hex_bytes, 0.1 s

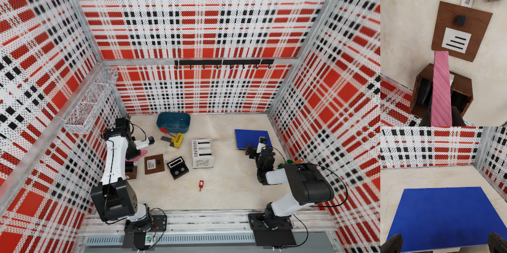R 401 789 526, 16 24 96, 99 -6 -14, 91. L -286 706 424, -2 96 26, 43 24 -87, 15. Camera 896, 0 76 65, 100 0 0

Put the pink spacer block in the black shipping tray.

8008008008008008000007657B283D7896EE8A9FFF
